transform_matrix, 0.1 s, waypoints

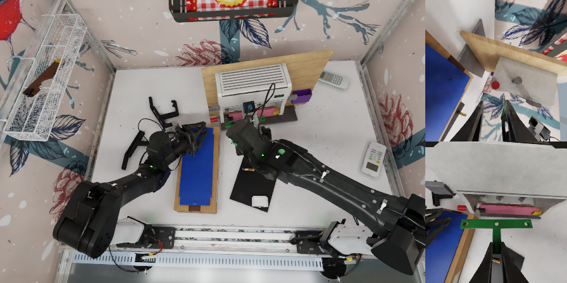R 313 -44 196, 72 11 -69, 18 -98 2, 13. L 353 105 140, 70 -68 -22, 34 6 94, 35. Camera 0 5 853, 39 8 -92, 3 -100 -8
right matrix: 0.674 0.178 0.717 0.313 0.137 -0.984 0.115 -0.044 0.726 0.021 -0.687 0.196; gripper: 0.013
left matrix: 0.622 0.343 0.703 0.353 0.734 0.055 -0.677 0.105 -0.271 0.938 -0.218 0.140; gripper: 0.035

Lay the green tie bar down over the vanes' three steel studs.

right matrix: 0.640 0.151 0.754 0.335 0.094 -0.989 0.118 -0.043 0.763 -0.005 -0.647 0.212; gripper: 0.006
left matrix: 0.623 0.341 0.704 0.353 0.734 0.056 -0.677 0.105 -0.271 0.938 -0.216 0.141; gripper: 0.036
